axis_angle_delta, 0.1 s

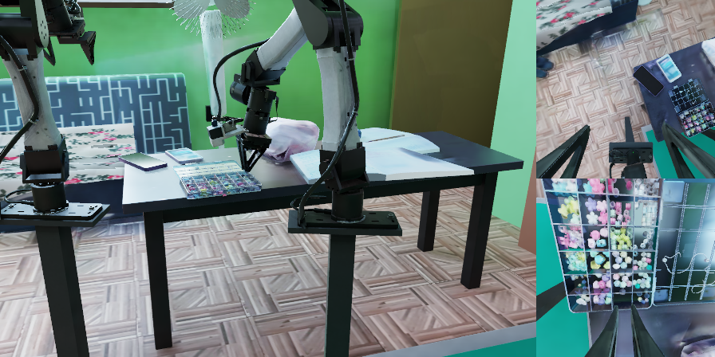R 229 -82 44, -3 22 -98, 92 39 6, 15. L 273 355 296, 45 -2 -89, 1 -100 3, 92. Camera -906 -213 393, 95 7 -32, 7 -100 0

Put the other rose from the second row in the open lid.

right position: -0.3 0.0 -1.5; rotation: -0.40 0.92 0.00 2.7; gripper: 1.4
left position: 0.0 0.0 0.0
